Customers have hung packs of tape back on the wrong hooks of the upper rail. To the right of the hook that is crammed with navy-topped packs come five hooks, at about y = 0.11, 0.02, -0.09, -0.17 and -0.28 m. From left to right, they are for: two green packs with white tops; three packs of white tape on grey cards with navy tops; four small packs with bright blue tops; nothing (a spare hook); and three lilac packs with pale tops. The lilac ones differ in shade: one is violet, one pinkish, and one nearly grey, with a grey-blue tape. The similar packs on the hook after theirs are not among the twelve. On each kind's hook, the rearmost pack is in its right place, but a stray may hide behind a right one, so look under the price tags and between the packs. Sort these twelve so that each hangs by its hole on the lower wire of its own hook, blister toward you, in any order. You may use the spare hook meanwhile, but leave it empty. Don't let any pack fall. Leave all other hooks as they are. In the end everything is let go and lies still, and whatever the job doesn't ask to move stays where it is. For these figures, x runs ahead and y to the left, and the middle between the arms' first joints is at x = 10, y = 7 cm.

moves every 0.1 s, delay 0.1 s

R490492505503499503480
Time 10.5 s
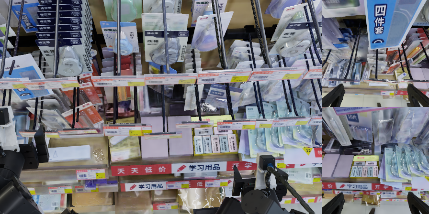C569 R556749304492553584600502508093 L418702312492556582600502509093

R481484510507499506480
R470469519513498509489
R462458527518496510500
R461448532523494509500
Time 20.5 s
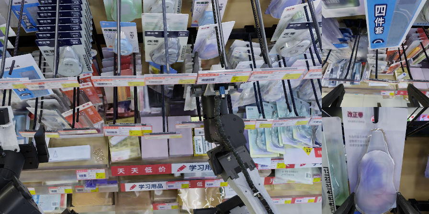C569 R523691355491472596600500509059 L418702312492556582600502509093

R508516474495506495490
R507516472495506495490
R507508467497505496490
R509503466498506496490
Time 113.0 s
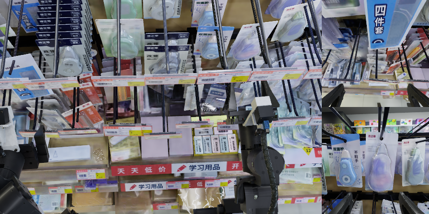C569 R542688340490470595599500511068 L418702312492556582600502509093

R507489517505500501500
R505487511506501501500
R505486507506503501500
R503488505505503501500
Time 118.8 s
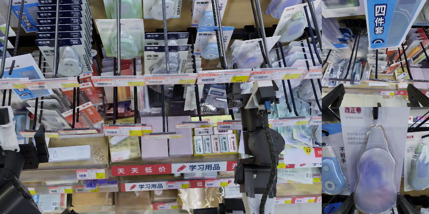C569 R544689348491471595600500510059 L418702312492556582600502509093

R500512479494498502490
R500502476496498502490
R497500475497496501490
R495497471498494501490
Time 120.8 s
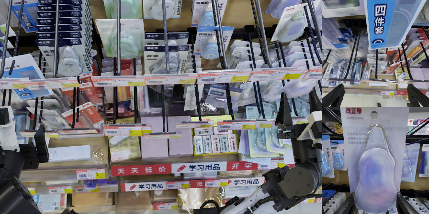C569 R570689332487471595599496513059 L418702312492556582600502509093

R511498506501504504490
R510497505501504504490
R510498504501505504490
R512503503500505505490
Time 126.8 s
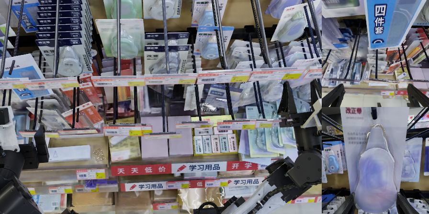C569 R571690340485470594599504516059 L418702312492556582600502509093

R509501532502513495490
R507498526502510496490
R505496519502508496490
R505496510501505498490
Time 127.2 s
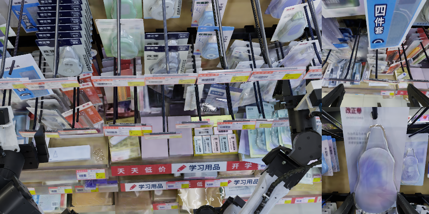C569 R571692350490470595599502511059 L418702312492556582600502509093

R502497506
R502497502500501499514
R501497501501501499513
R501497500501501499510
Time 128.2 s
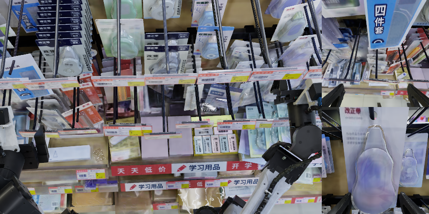C569 R572691352492470595600501509071 L418702312492556582600502509093

R492509480498494501500
R493508485499495501500
R496507488499496501500
R498506489499498500500
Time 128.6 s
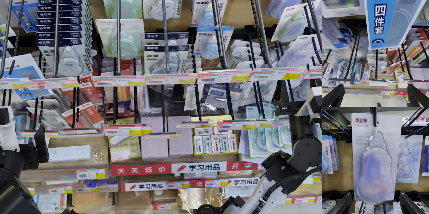C569 R572692346491470595600501510071 L418702312492556582600502509093

R499504489
R498504490500499499500
R498505492
R498504494
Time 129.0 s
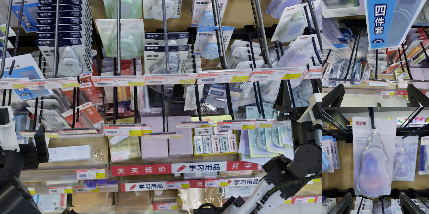C569 R573692343492470595600501509071 L418702312492556582600502509093

R500502494500499501500
R500503495
R498503496
R497503497
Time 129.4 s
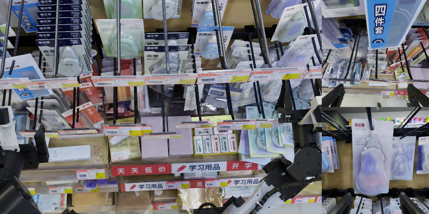C569 R574692341493470595600501508071 L418702312492556582600502509093

R497504498
R498505499
R498505499
R498505499
R498504499
R498505499
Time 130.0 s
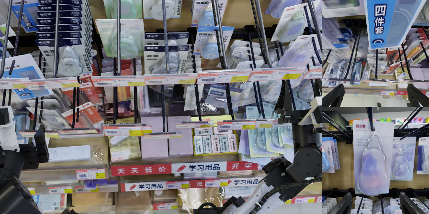C569 R573692341493470595600501508071 L418702312492556582600502509093

R498503499
R499503499
R499502499
R499502499
R499503499
R499503499
R499503499
R499502499
R499502499
R499502499
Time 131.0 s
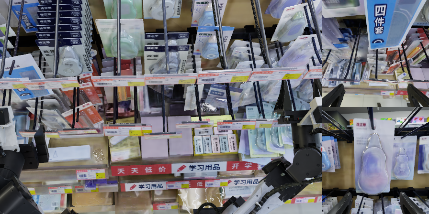C569 R573693341492470595600502509071 L418702312492556582600502509093

R499502499
R499502499
hold
hold
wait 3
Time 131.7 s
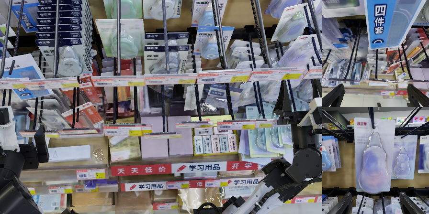C569 R573693341492470595600502509071 L418702312492556582600502509093

hold
hold
hold
hold
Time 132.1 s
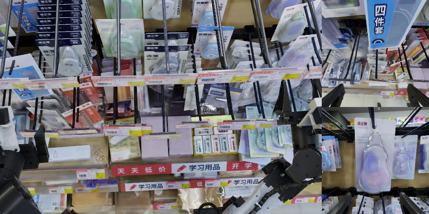C569 R573693341491470595600502510071 L418702312492556582600502509093

hold
hold
hold
hold
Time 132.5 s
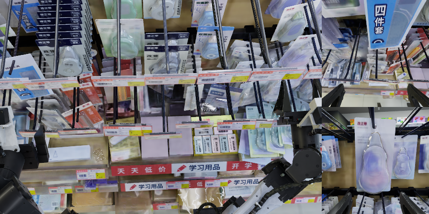C569 R573693341491470595600502509071 L418702312492556582600502509093

hold
hold
hold
hold
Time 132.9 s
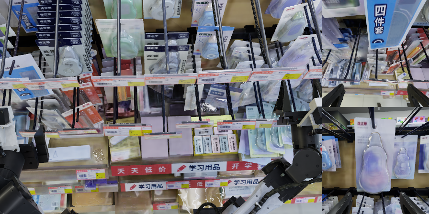C569 R573693341491470595600502509071 L418702312492556582600502509093

done
